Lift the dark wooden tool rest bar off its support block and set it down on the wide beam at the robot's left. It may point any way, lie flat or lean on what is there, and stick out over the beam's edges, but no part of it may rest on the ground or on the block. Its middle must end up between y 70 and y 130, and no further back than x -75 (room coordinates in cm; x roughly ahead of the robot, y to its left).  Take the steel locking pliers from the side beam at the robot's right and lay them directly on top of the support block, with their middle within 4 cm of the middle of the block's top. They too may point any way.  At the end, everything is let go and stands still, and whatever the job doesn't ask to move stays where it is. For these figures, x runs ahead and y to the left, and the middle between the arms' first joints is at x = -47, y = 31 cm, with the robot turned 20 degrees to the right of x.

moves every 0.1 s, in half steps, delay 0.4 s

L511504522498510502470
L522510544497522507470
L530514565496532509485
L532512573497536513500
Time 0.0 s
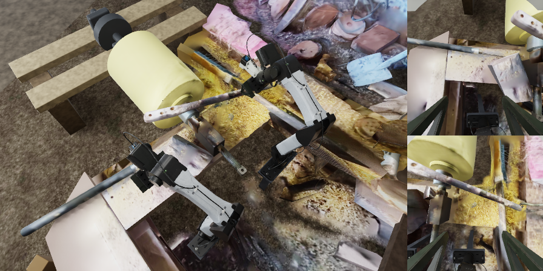C562 R549727431465587534572501570092 L452727335468588535573499569092

L522508557499530513500
L523510559497532513500
L526512564495536513500
L522510557494532511500
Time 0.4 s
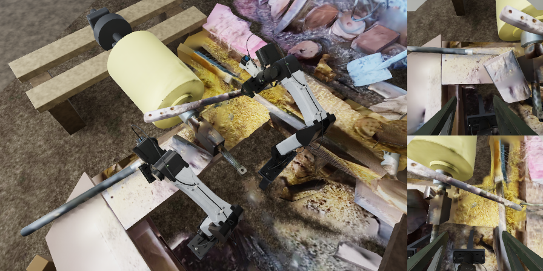C562 R549727431465587534572501570092 L457730345472588539582501557063

L523514559495534513500
L524512566497538515500
L522510555497532513500
L522514557495534513500
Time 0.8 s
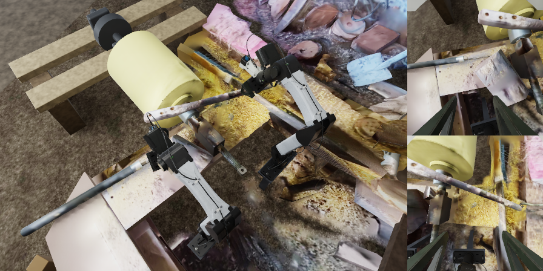C562 R549727431465587534572501570092 L462732355475587542591506541063

L526512566495538515500
L522510555497532513500
L523508559497536513500
L524504566499540515500
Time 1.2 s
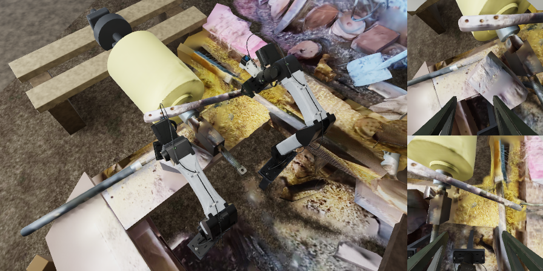C562 R549727431465587534572501570092 L466734364478587545596512524063

L521500559501534514500
L523492567503536514500
L526484574506542517500
L523482567507536515500
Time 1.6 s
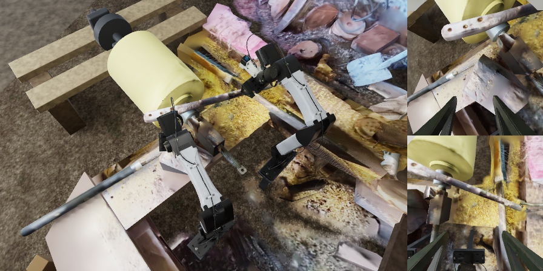C562 R549727431465587534572501570092 L471739373483588545599516505063

L527488568505538513500
L531486575505542515500
L527482568507536513500
L530488571506540511500
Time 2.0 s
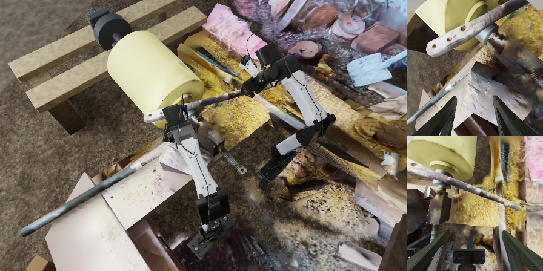C562 R549727431465587534572501570092 L475742382487589545597521486063

L533486579507542513500
L534486571508538510500
L538494572506540509500
L537492578508542509500
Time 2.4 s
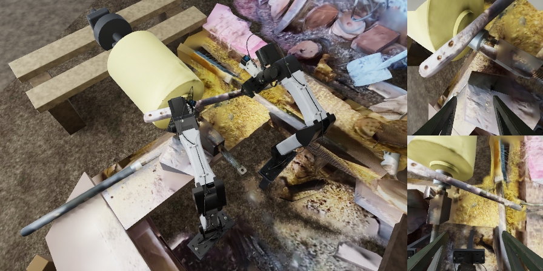C562 R549727431465587534572501570092 L478744391491589544592525470063

L536490574508540509500
L540500573508542509500
L543502577508544509500
L542500571510540506500
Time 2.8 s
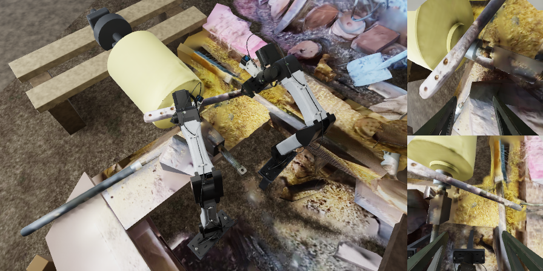C562 R549727431465587534572501570092 L483746402495589545583529453063

L544508572510542506500
L545510576511542506500
L545508576511540506500
L547516576511542506500
